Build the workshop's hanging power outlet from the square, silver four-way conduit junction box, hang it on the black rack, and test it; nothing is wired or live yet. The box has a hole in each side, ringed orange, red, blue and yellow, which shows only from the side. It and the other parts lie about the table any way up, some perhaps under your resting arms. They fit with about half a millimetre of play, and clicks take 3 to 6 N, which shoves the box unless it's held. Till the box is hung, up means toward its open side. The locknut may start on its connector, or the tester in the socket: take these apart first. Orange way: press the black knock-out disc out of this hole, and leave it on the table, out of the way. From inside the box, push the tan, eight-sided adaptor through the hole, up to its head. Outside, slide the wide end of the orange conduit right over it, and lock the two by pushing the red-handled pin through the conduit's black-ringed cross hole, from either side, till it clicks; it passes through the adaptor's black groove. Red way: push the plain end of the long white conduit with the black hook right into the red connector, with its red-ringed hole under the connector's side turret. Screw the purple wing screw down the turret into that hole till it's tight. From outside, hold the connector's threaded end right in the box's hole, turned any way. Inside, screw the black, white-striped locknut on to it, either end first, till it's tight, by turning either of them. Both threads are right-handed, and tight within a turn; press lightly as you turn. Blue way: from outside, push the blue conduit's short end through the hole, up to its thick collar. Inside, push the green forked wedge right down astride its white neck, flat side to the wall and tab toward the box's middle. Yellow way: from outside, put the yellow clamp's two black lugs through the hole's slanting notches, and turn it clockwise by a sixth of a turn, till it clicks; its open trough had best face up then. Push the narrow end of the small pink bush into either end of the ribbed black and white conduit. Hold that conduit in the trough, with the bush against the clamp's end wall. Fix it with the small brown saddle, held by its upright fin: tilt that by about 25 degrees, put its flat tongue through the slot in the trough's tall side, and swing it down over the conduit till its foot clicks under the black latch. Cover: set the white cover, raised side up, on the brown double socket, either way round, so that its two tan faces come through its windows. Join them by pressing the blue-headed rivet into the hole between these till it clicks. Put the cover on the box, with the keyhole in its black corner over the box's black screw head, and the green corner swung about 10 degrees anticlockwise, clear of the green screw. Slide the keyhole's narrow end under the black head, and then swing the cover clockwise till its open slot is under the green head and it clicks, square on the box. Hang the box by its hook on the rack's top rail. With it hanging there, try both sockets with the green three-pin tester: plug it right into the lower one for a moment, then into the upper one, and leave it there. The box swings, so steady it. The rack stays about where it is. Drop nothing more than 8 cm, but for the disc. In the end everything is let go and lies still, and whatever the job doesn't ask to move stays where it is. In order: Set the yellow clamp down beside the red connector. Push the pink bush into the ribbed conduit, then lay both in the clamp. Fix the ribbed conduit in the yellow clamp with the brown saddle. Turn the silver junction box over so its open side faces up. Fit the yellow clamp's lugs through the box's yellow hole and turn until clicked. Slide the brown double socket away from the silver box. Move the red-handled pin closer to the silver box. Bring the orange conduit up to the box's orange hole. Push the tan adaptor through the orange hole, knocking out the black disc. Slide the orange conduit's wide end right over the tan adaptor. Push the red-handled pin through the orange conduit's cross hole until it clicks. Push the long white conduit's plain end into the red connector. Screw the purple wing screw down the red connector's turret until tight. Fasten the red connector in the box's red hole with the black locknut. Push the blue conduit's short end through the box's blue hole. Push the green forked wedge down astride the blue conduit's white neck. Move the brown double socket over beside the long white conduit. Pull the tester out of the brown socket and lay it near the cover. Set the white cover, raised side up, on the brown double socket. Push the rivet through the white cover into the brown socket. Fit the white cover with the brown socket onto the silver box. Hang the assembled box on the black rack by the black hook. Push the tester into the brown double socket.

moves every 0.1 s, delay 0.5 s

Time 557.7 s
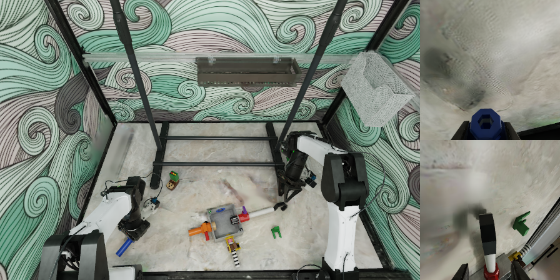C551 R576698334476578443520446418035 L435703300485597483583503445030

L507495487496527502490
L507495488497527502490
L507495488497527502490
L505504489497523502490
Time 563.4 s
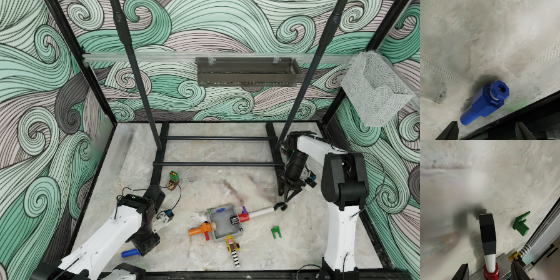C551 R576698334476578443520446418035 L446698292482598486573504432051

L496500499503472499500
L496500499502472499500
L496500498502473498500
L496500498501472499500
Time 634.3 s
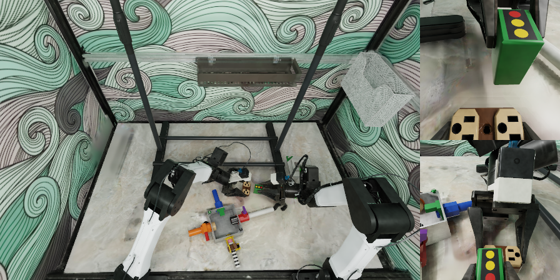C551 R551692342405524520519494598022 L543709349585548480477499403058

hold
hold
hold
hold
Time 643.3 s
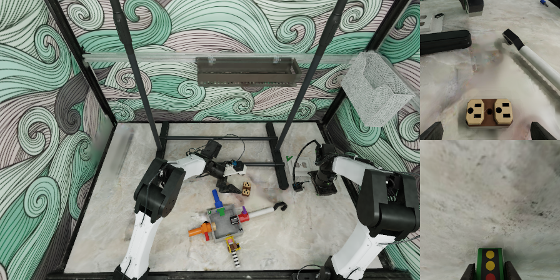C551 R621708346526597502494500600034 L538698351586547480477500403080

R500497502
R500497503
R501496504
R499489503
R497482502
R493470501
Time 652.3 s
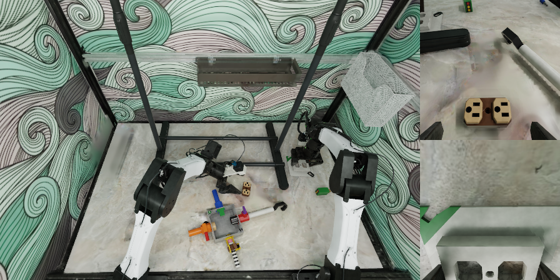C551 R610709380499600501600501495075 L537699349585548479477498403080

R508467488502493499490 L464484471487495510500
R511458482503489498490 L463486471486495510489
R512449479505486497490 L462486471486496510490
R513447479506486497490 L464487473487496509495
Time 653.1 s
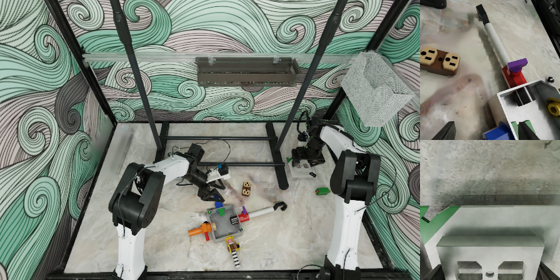C551 R609704375499600497600501502075 L516693335578556473491468406054

R510458468503480496490 L463497469487497510500
R509461467503481496490 L464498469487497509500
R504464471503481497490 L463499468487498509500
R499468474503480497490 L464501469486498509500
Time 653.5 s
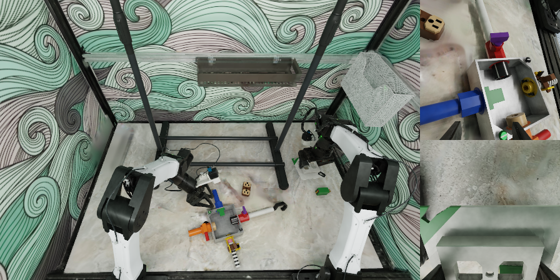C551 R611693368501600500599500516075 L505693327574559469500454411045

R496472477503481497490 L466502469487498509500
R485480482502479498490 L468503471488498509500
R472485489502476499490 L470505472489499508500
R462492497502475500490 L479500480492500505500
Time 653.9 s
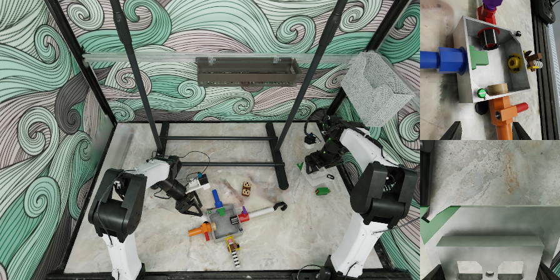C551 R613685359503600500595497532075 L494696320571561464509442419045

R459496501503476500490 L488495486495501503500
R467495504504481501490 L495492491497502501500
R468496504504482501490 L497492491497502501500
R466497504504482502490 L498492491497502501500
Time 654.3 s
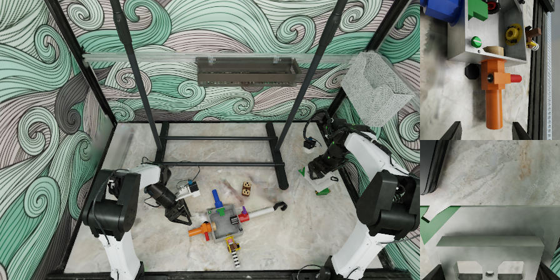C551 R611682352504600501588496548075 L484700312567562459519433428045

R467499502503484502490 L498491491497502501500
R464501500502483503490 L498492493
R463503498502482503490 L499493495
R466504498501484503490 L500495498
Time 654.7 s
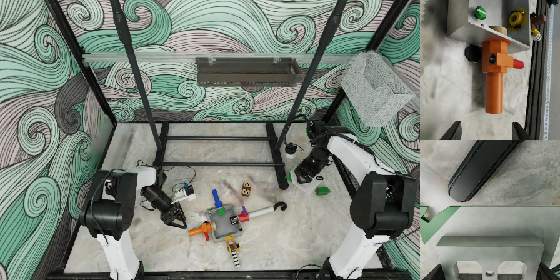C551 R598685352504600500574497567075 L481701310566563458521431430045

R463506496500483503490 L500497500
R462506495500482503490
R466506494500484503490
R467506492500485503490
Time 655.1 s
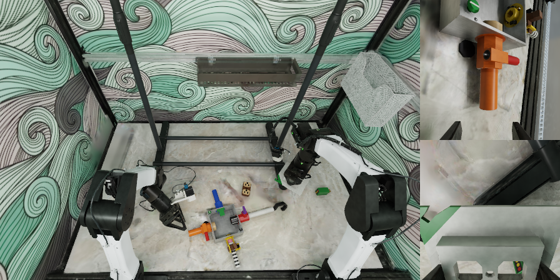C551 R586687352504600502562496579075 L480700308564562456521430432045

R472504494500486503490 L501500502
R475503494500488503490
R479503495499489503490 L500500502
R484501495499491502490 L500500502
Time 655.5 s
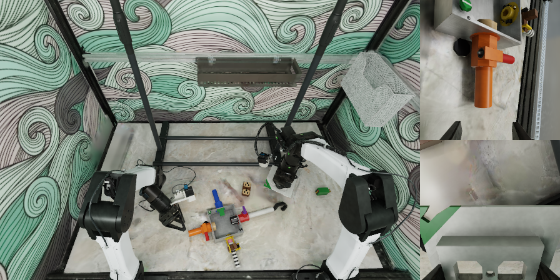C551 R574691350502600502547497588075 L480699308564562455521429432045

R487500496499493502490 L500500502
R489499496500494502490
R490498496500494502490
R490498496499494502490
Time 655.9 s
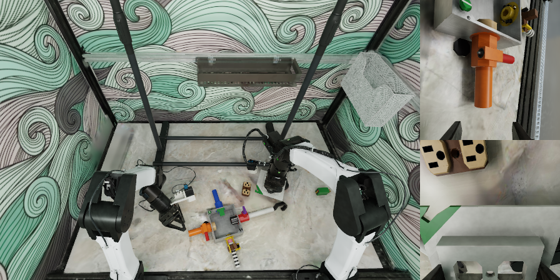C551 R565694347501600502535498594075 L480699308564562455521429432045

R490498497499494502490
R490498497499494503490
R492497498500495503490
R494495498500496503490
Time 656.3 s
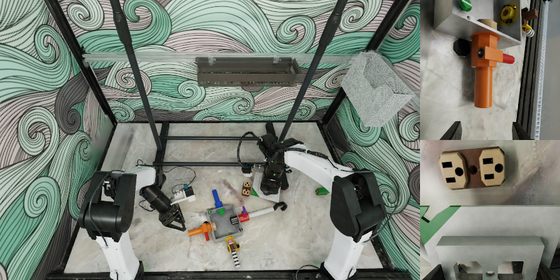C551 R561695346501600501529498596075 L480699308564562455521429432045

R497495498500497502490
R498494499
R498494499
R498494499
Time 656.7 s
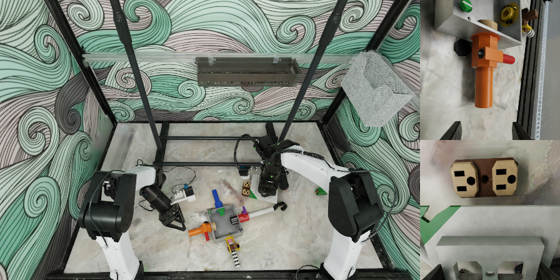C551 R559697345501600501525499597075 L480699308564562455521430432045

R498494499
R499494499
R499494499
R499494500
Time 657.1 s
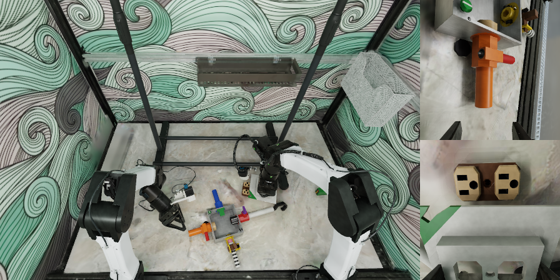C551 R558697345501600501524499597075 L480699308564562455521430432045

R500494501
R499494502
R499494503
R499494503
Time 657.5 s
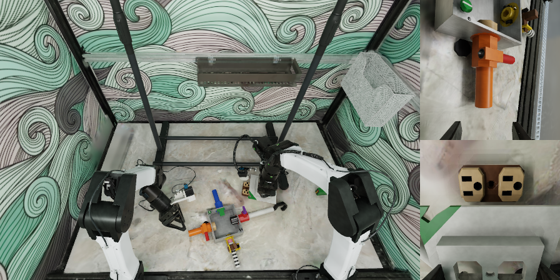C551 R558697344500600500522500597075 L480699308564562455521430432045

R499495503
R500497502
hold
hold
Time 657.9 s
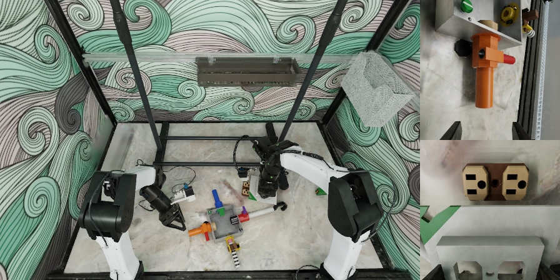C551 R558697344500600499522501598075 L480699308564562455521430432045

hold
R490503503
R479506506
R471509507
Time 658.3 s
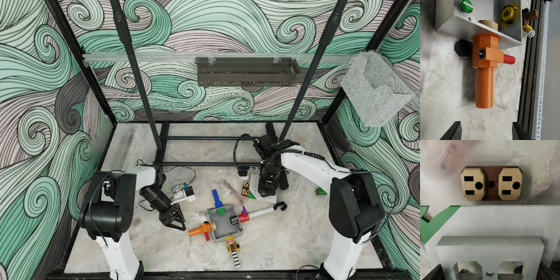C551 R558695345499600501522500598075 L480699308564562455521430432045

R472516505497502498490
R479522502495503497490
R485521501494503497490
R489518501495503497490
R493515499496503498490
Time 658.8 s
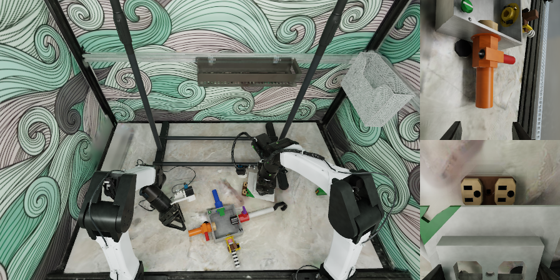C551 R554693346497600504521497598075 L480699308564562455521430432045

R495517498496502498490
R496520497496502497490
R496522498496502497490
R495523499496502498490
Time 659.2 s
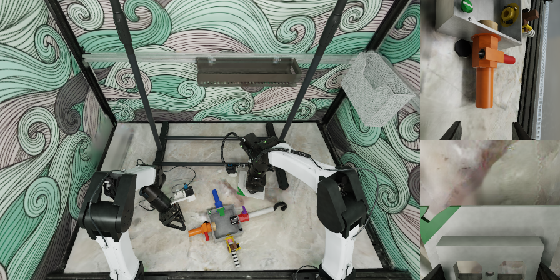C551 R546695348497600503520497598075 L480699308564562455521430432045

R494523500497502498490
R495520501498502498490
R496518501
R497516501
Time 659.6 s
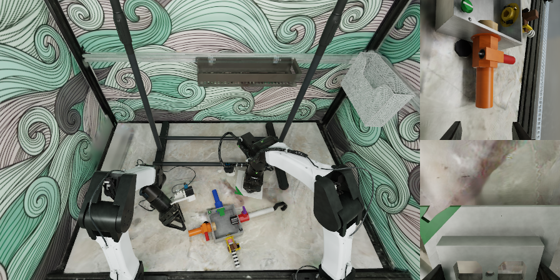C551 R544695349498600503521498598075 L480699308564562455521430432045

R499515501
R499515501498501498490
R499515501497501498490
R500513501
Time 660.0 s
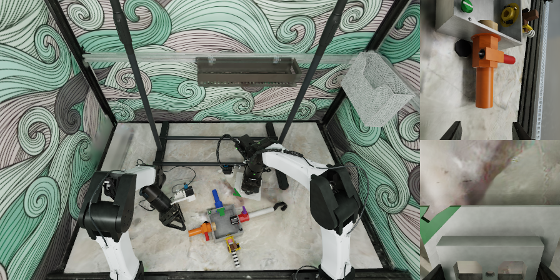C551 R543698348498600502522499598075 L480699308564562455521430432045

R500508500
R500502500
hold
hold
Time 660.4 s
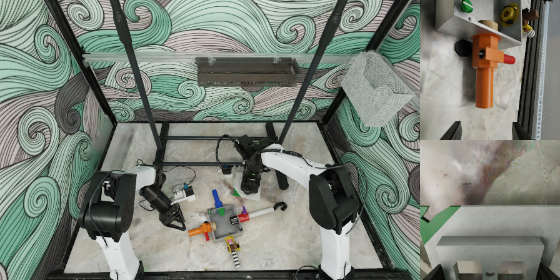C551 R543699348499600501522499598075 L480699308564562455521430432045

R500500500
R500501500501499500490
hold
R501502500
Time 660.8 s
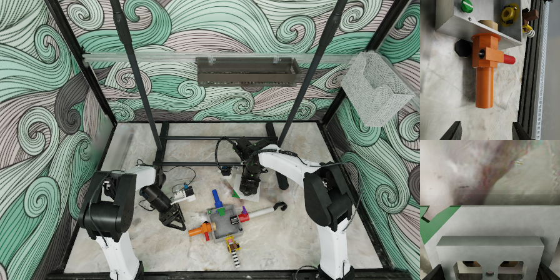C551 R543702348500600499523501597075 L480699308564562455521430432045

R502504498
R503505497
R504507496
R505508494498499498490
R502506496499499500490
R498504499500499501490
R502504501501500500490
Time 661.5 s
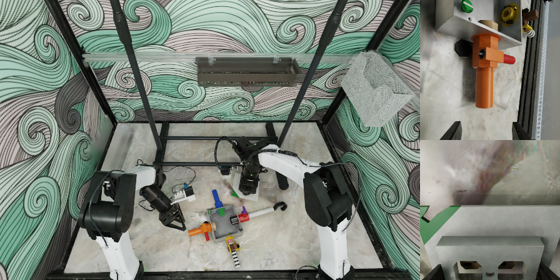C551 R542702349499600501523499597075 L480699308564562455521430432045

R506504502
R510505498499501497490
R513506495497501496490
R512507490495500495490
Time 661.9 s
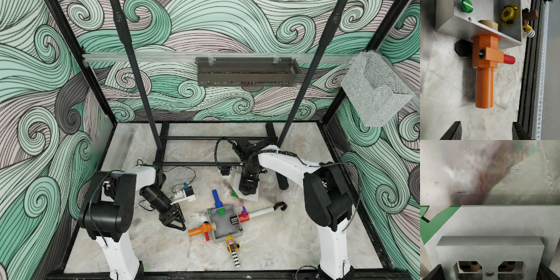C551 R542702349498600501523499597075 L480699308564562455521430432045

R511507485494499495490
R507507484494499497490
R505507486494499498490
R501506490496499500490
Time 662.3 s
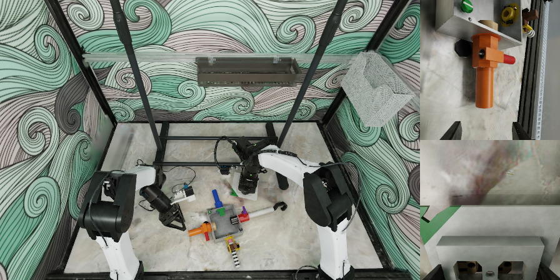C551 R541702350498600503522498597075 L480699308564562455521430432045

R498505493497499501490
R500507495
R502509497498500501490
R503510497
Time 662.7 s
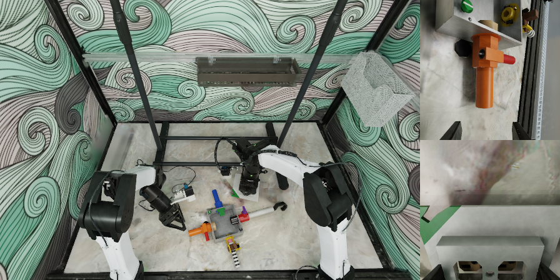C551 R542703349500600501522499597075 L480699308564562455521430432045

R505512498498500500490
R507514497498500499490
R507514497
R505512497
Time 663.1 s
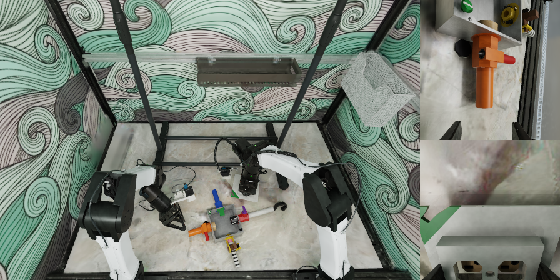C551 R542703349499600500522500598075 L480699308564562455521430432045

R504507499499500499490
R504506499
R504506499
R505506499
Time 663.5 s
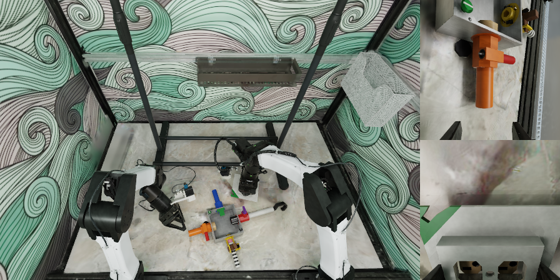C551 R542703349499600501522499598075 L480699308564562455521430432045

R505506499
R505506499
R504506499
R504506499
R504506499
R504507499
R505509499499502499490
R505511499
R505512499499503499490
R505512499
R505512499
R505511499
R504510499
R504510499
R504510499
